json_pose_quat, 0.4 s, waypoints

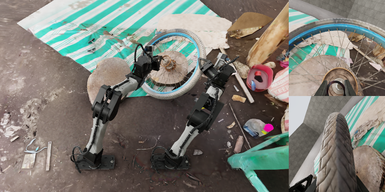R 517 -388 257, 92 40 -6, 21 -60 -78, 42. L 562 -147 234, 79 -61 -10, -53 -76 38, 24. Camera -146 -44 981, 50 -2 -86, 0 -100 2
{"right": {"position": [0.517, -0.388, 0.257], "rotation": [0.415, -0.706, 0.173, -0.547], "gripper": 0.042}, "left": {"position": [0.562, -0.147, 0.234], "rotation": [0.335, 0.734, -0.099, 0.582], "gripper": 0.024}}

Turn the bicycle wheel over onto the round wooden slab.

{"right": {"position": [0.515, -0.382, 0.258], "rotation": [0.425, -0.709, 0.167, -0.538], "gripper": 0.000}, "left": {"position": [0.566, -0.153, 0.233], "rotation": [0.333, 0.727, -0.106, 0.591], "gripper": 0.014}}
